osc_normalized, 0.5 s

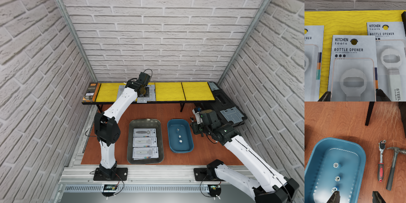R 248 -208 197, 61 16 -78, 27 -96 1, 42. L 473 128 238, 61 0 -79, 0 -100 0, 50. Camera -124 61 886, 63 -1 -78, 0 -100 1

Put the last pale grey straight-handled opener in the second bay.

[0.000, 0.000, 0.000, 0.000, 0.000, 0.000, 0.03, 0.086, 0.008, -0.043, 0.005, -0.002, 0.002, -0.10]
